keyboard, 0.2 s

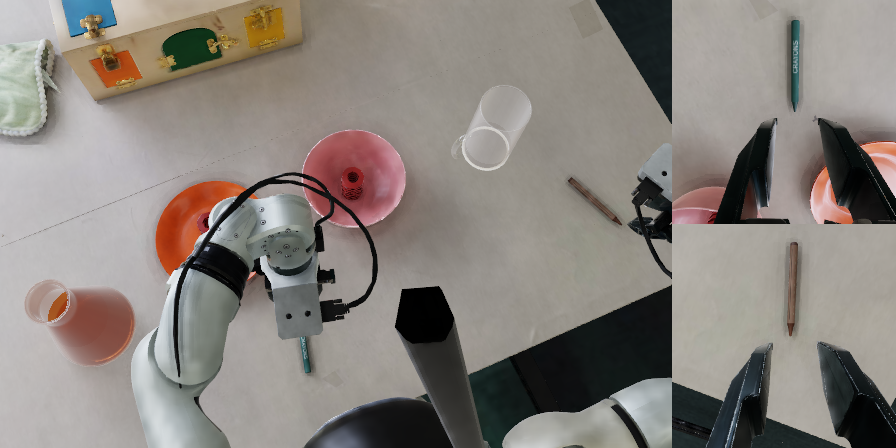R 387 860 278, -29 91 30, 71 0 70, 30. L -47 856 170, 3 97 -26, -99 -1 -15, 30. Camera 925, 0 96 30, 100 0 0

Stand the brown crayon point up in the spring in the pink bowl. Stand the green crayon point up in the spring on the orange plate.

R> a1 f4 w1 x1 L> f5 x1
